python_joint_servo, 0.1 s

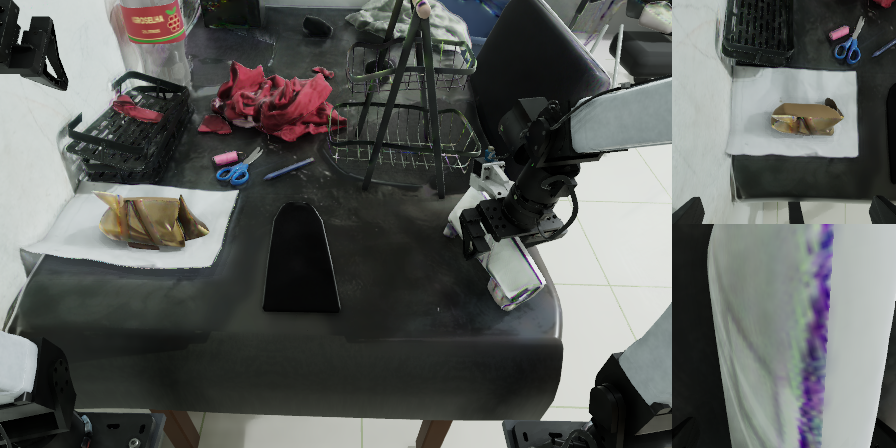R joints 10 92 53 -41 -4 -6, 295 -247 40, 16 10 -98, 28 -96 -5, 95. L joints 14 76 99 -83 7 11, 278 357 318, 50 0 -87, 1 -100 0, 95. Camera -184 -3 560, 71 1 -70, 2 -100 1
right.servo_j([0.172, 1.612, 0.927, -0.715, -0.074, -0.113])
right.gripper.move(0.095)
left.servo_j([0.238, 1.333, 1.722, -1.449, 0.115, 0.188])
left.gripper.move(0.095)

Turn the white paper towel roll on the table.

right.servo_j([0.172, 1.629, 0.917, -0.670, -0.070, -0.113])
